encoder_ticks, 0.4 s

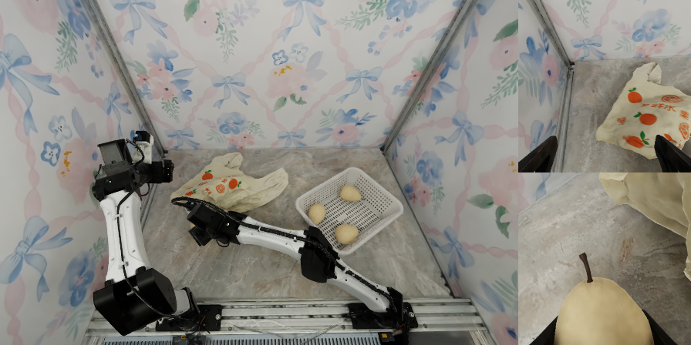R joints 68 151 141 -39 11 16, 274 294 81, 41 53 -74, 75 -66 -5, 62. L joints 24 79 84 -44 19 17, 378 408 309, 80 -1 -60, -3 -100 -2, 91. Camera -114 80 865, 64 0 -77, -1 -100 -1
2822,3765,3655,1600,2173,2234,62,2324,2942,3004,1545,2266,2236,91

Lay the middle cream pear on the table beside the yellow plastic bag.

2825,3799,3645,1635,2162,2224,56,2324,2942,3004,1545,2266,2236,91
